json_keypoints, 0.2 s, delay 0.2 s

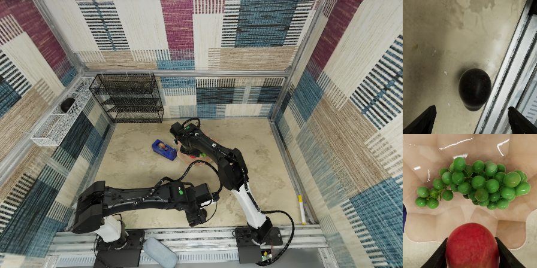R 389 -18 112, 27 -11 -96, -34 -94 1, 51. L 95 -37 101, 8 -24 -97, -96 -28 -1, 85. Camera -123 -60 895, 64 0 -77, -2 -100 -1
{"right": {"points": [356.7, -4.9, 227.2, 401.1, 15.6, 112.0, 377.0, -51.2, 112.7]}, "left": {"points": [86.0, -8.2, 217.6, 44.8, -51.7, 101.0, 145.9, -22.1, 101.9]}}

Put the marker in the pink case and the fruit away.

{"right": {"points": [359.4, -2.6, 210.9, 402.5, 14.5, 95.7, 380.9, -45.5, 96.4]}, "left": {"points": [84.1, -10.3, 196.6, 40.3, -51.2, 79.8, 143.8, -25.9, 80.7]}}
